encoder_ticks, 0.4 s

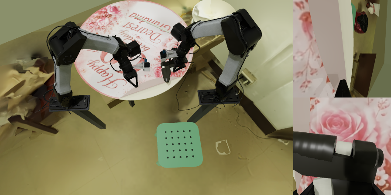R joints 36 103 56 -43 -25 -64, 193 -171 28, -24 35 -90, 96 21 -18, 69. L joints -58 118 71 -45 48 16, 77 41 41, -64 -36 -68, -68 -13 72, 0. Camera -304 -16 863, 35 0 -94, -4 -100 -2
2455,3215,2680,1564,1762,1317,69,1387,3392,2851,1534,2588,2232,0

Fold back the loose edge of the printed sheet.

2455,3209,2684,1566,1745,1331,52,1387,3392,2851,1534,2588,2232,0
